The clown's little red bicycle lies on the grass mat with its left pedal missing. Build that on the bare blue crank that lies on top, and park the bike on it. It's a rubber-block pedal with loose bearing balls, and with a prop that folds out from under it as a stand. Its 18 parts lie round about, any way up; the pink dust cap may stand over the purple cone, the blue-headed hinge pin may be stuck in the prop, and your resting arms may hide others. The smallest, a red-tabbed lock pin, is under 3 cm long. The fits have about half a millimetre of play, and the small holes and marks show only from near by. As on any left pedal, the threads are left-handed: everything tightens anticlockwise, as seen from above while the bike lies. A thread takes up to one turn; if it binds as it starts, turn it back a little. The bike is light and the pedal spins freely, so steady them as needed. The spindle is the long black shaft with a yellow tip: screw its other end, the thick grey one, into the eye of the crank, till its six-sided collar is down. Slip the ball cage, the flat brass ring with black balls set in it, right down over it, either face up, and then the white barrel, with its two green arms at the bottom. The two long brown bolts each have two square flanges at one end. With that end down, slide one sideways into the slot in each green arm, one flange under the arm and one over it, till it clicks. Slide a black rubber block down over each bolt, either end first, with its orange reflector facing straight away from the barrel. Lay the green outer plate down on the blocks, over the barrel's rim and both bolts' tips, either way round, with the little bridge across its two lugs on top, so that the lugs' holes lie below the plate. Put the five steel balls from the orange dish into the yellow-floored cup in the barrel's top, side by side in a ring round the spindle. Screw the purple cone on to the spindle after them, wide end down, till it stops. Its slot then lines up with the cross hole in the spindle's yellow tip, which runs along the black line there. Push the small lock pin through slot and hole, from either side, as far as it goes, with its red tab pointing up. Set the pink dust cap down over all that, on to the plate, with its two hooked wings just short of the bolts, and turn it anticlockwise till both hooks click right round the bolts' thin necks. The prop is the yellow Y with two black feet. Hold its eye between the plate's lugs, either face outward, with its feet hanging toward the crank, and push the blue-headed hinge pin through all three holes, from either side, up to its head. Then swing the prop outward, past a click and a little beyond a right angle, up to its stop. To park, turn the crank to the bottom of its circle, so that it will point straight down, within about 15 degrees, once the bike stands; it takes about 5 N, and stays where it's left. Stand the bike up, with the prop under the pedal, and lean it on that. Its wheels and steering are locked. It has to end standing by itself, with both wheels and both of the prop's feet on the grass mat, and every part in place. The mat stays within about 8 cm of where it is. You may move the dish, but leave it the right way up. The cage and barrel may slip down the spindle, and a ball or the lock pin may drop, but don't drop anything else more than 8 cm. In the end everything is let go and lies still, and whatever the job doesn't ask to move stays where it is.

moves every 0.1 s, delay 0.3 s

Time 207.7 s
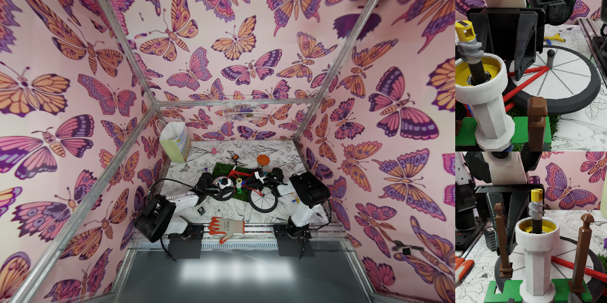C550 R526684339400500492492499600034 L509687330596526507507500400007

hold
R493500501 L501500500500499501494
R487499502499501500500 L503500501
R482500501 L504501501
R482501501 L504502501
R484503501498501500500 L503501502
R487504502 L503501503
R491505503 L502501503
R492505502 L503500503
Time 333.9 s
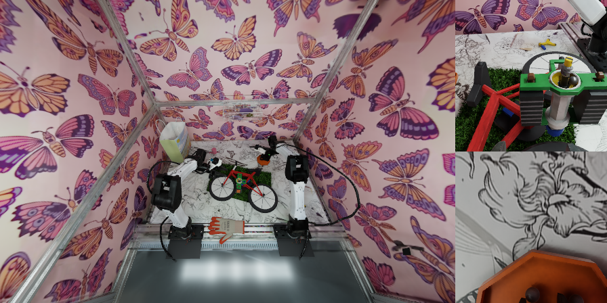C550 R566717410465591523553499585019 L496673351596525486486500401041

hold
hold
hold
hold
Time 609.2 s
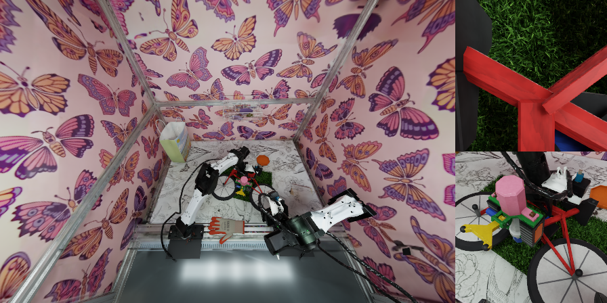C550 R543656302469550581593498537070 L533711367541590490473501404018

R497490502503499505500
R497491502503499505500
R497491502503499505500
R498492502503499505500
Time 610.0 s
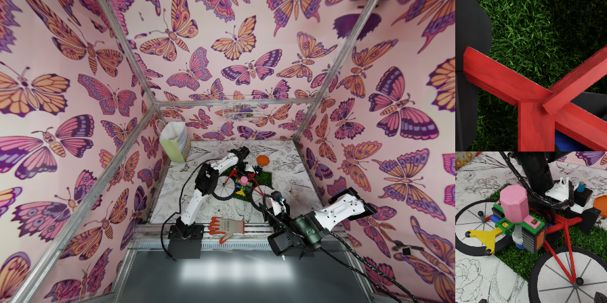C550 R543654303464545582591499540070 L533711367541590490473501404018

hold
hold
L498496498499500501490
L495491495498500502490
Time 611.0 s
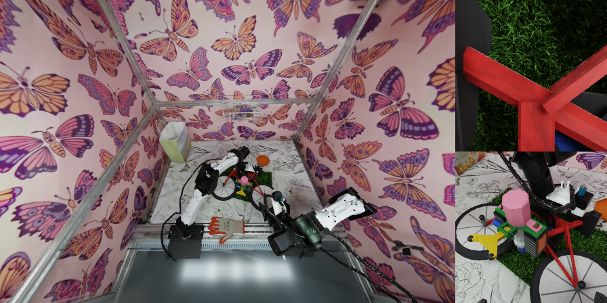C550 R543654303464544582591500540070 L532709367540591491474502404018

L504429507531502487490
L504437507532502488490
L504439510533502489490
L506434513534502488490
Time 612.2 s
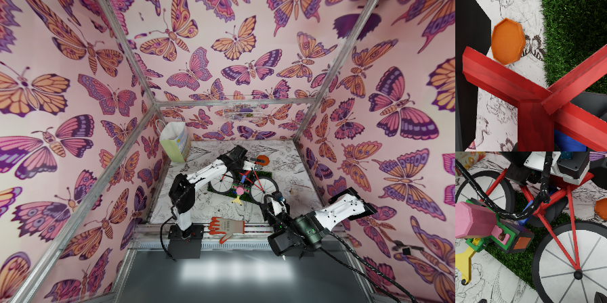C550 R543654303464544582592500540070 L530676367552574543476561424018

L510424520531499483490
L509430518529499484490
L505424516534498483490
L507426516530499484490
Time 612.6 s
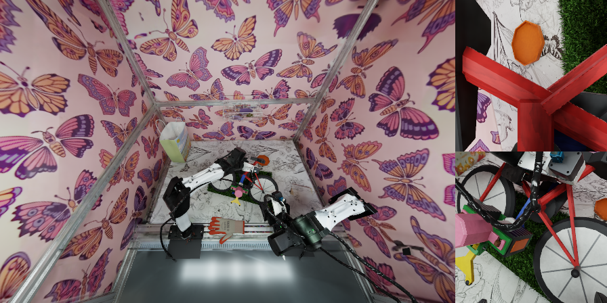C550 R543654303464544582592500540070 L530672367555567550476570433018

L507427516528498484490
L507429517524498484490
L506422516530498482490
L505424515529498483490
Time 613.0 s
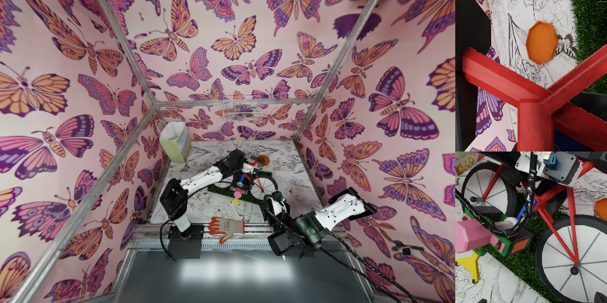C550 R543654303464544582592500540070 L530670367557560557477578442018

L504426514527497483490
L505427515525497484490
L505428515523497484490
L504429514522497484490
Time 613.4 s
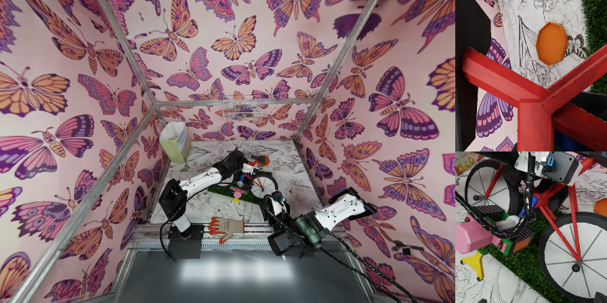C550 R543654303464544582592500540070 L530668367559555559477582447018

L503423513529497482490
L504426513528497482490
L505429512532498481490
L505441510533499482490
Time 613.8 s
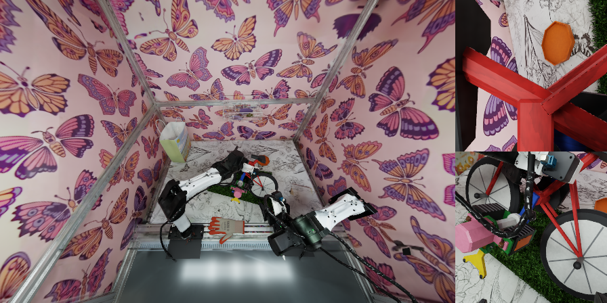C550 R543654303464544582592500540070 L530666368559551562479584451018

L503448508536499482490
L500454508538499482490
L500451508540498481490
L500449510537498480490
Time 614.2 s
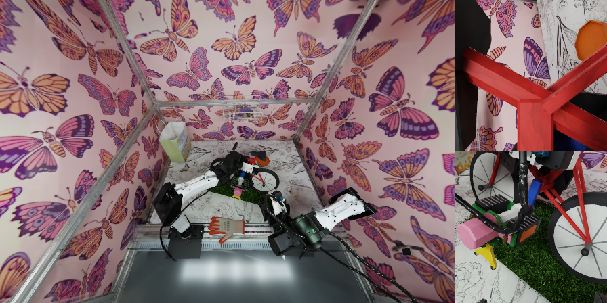C550 R543654303464544582592500540070 L530659368563536569484593466018

L502449511532497481490
L501457511526497483490
L502464510522497485490
L501467509520497486490
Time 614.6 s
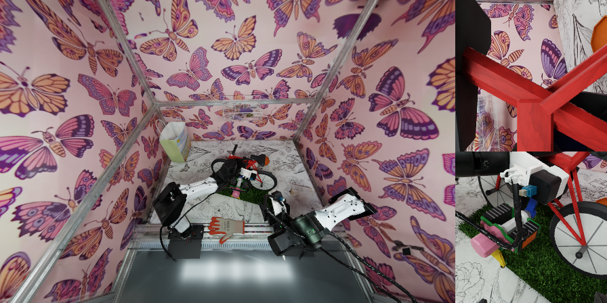C550 R543654303464544582592500540070 L529662367566523572486597482018

L501470508518497487490
L500472507517497488490
L500475507516497489490
L500478507516497490490
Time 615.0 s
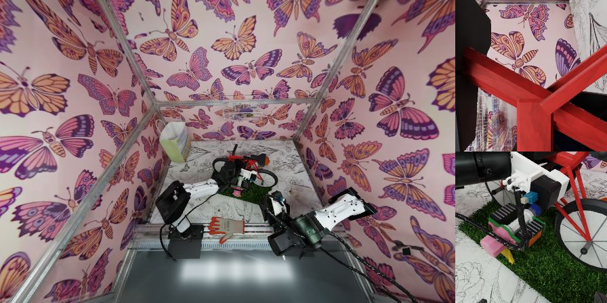C550 R543654303464544582592500540070 L530661368567512573491599492018

L500477507515497490490
L500477507514497491490
L499477506513497492490
L499477506513497492490
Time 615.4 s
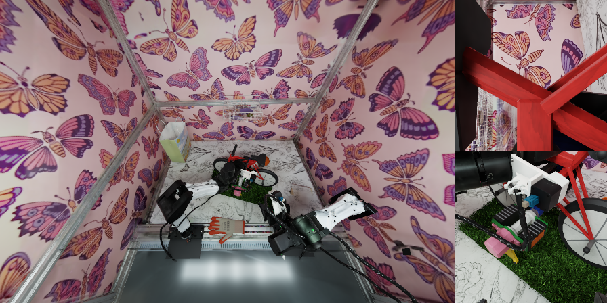C550 R543654303464544582592500540070 L530662368567508574494600495018

L499476506513497492490
L499477506513497492490
L499476505512497492490
L498476504511498493490
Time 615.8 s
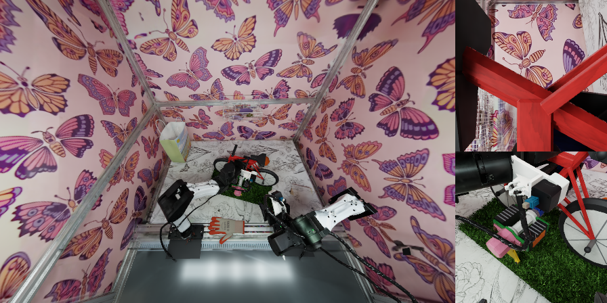C550 R543654303464544582592500540070 L530662368567507574494600496018

L497477503510498493490
L497477502508498493490
L497478501507499493490
L498479500506499493490
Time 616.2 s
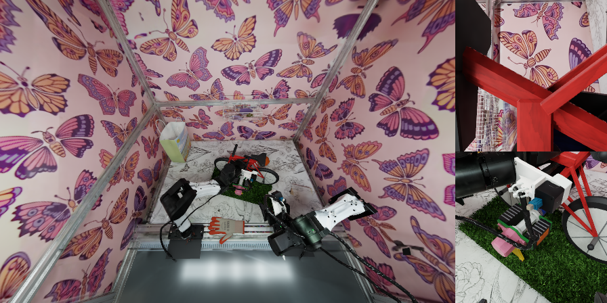C550 R543654303464544582592500540070 L531661369567503574496600500018

L499480500505500493490
L500481499504501493490
L500483499503501494490
L500486499502502495490
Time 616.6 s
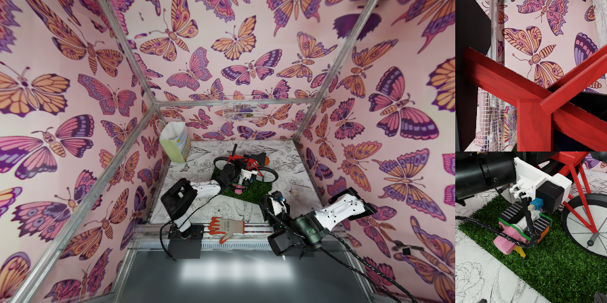C550 R543654303464544582592500540070 L530661370565500576495600504018

L500490499501501496490
L500492499500501497490
L501493499
L501493499
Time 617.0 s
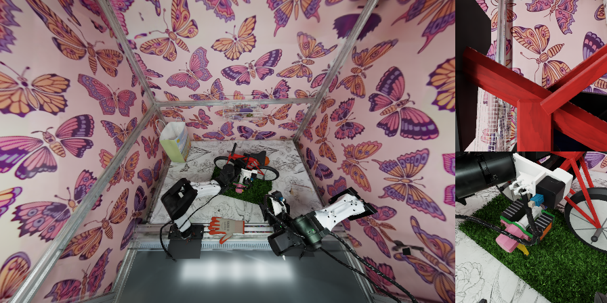C550 R543654303464544582592500540070 L530658370565496576498600507018

L501493499
L501493499
L500493499
L500493499
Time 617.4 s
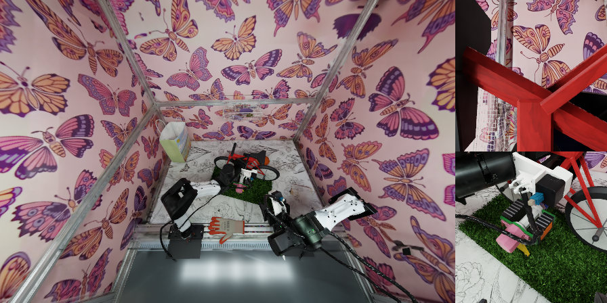C550 R543654303464544582592500540070 L530658370565496576500600506018

L500494500
L500494500
L500494500
L500494500
L500494500
L500494500
L500494500
L499495500
L500497500
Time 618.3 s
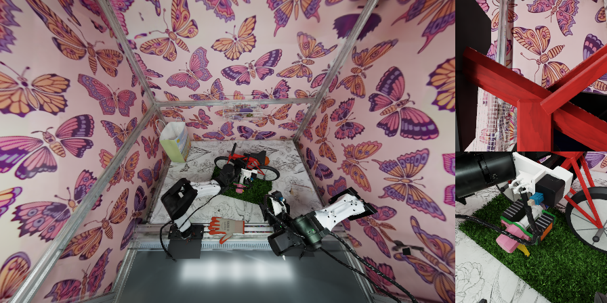C550 R543654303464544582592500540070 L530658370565496576500600506018

hold
L500502500
L500503500
L500503500
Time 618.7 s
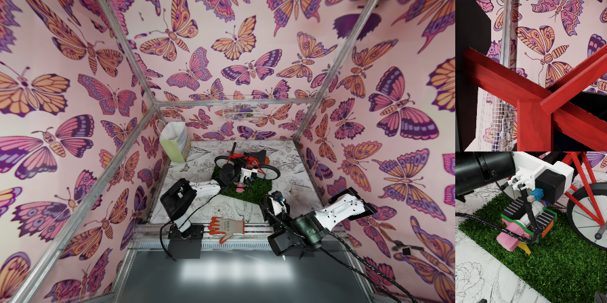C550 R543654303464544582592500540070 L530656370565494576501600507018

L500503500
L500503500
L500503500
L500504500500500500490
L501505500501500499490
L502511500
L503517500
L503518500500500500490
L503525499
L503530497498500503490
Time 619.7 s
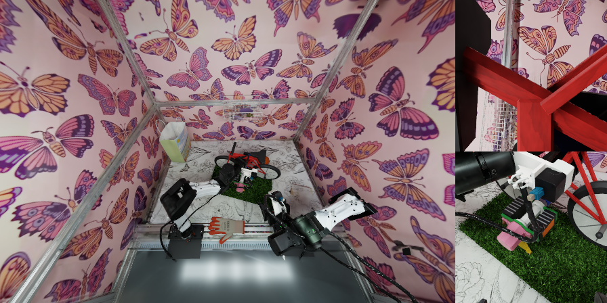C550 R543654303464544582592500540070 L530655370565492575502600508018

L502530495499500503490
L500531492500500503490
L500530493
L500528492501500503490
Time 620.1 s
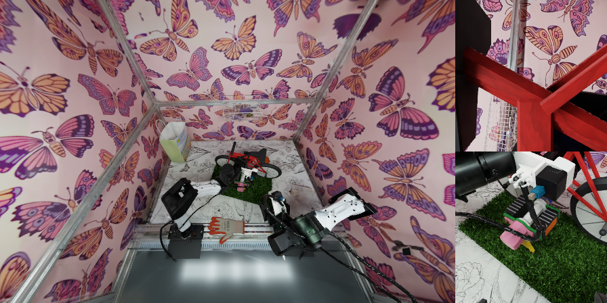C550 R543654303464544582592500540070 L530654370565489575505599510018

L500526491502500503490
L499524491502500503490
L500523493501499503490
L500523496500499503490
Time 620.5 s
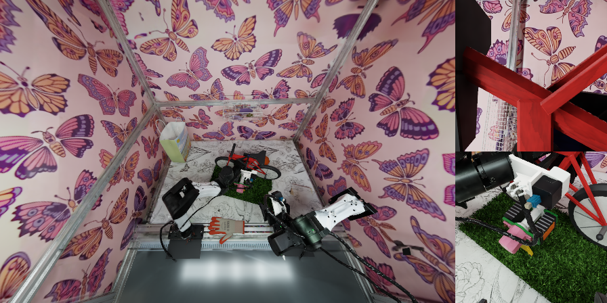C550 R543654303464544582592500540070 L529656368565488575505599511018

L500522498500499503490
L500523499499499504490
L500525499499499504490
L501526499498499504490
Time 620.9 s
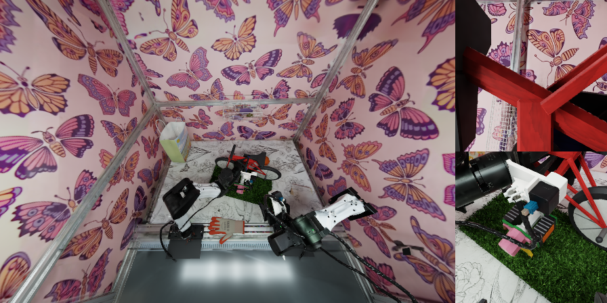C550 R543654303464544582592500540070 L529657366566486574506599513018

L500524499498499504490
L500517500498499504490
L500505499
L500501500
